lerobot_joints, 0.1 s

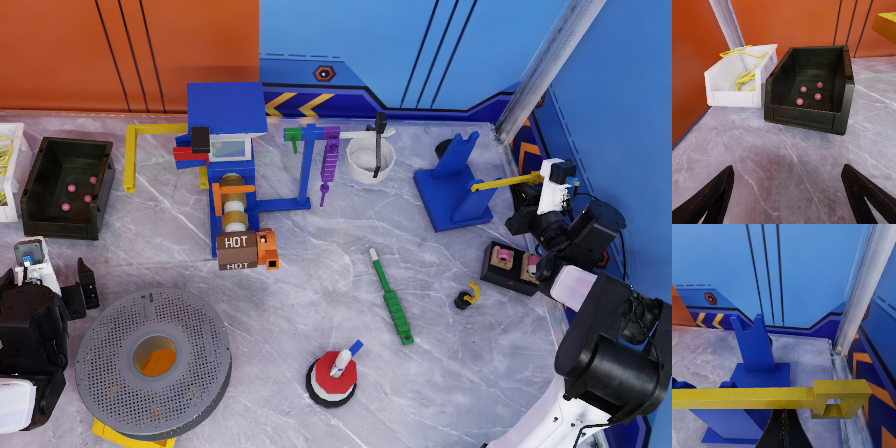R joints -32 116 62 38 -42 -9, 499 -479 134, 96 21 -20, 20 -98 -5, 0. L joints -6 92 20 49 -20 -1, 378 325 67, 89 26 -38, 23 -97 -13, 94. Camera 6 2 847, 50 -16 -85, -9 -99 14
{"right_j1.pos": -31.7, "right_j2.pos": 116.1, "right_j3.pos": 61.8, "right_j4.pos": 38.1, "right_j5.pos": -42.4, "right_j6.pos": -8.6, "right_grip.pos": 0, "left_j1.pos": -5.7, "left_j2.pos": 91.8, "left_j3.pos": 20.0, "left_j4.pos": 48.9, "left_j5.pos": -20.4, "left_j6.pos": -0.5, "left_grip.pos": 100}

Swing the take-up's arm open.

{"right_j1.pos": -31.4, "right_j2.pos": 108.4, "right_j3.pos": 64.1, "right_j4.pos": 29.3, "right_j5.pos": -41.7, "right_j6.pos": -8.0, "right_grip.pos": 0, "left_j1.pos": -5.7, "left_j2.pos": 91.8, "left_j3.pos": 20.0, "left_j4.pos": 48.9, "left_j5.pos": -20.4, "left_j6.pos": -0.5, "left_grip.pos": 100}
